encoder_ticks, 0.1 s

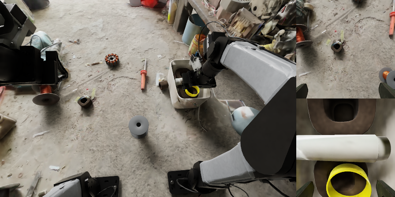R joints -9 99 77 -57 -3 -10, 358 -238 107, 20 2 -98, 3 -100 -1, 83. L joints 13 76 97 -83 6 11, 272 232 310, 48 -1 -88, 0 -100 1, 92. Camera 58 -2 550, 49 -6 -87, -7 -100 3
1945,3178,2928,1405,2016,1932,83,2191,2911,3157,1100,2118,2168,92

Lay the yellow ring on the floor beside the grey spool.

1946,3187,2909,1413,2029,1948,83,2191,2911,3157,1100,2118,2168,92
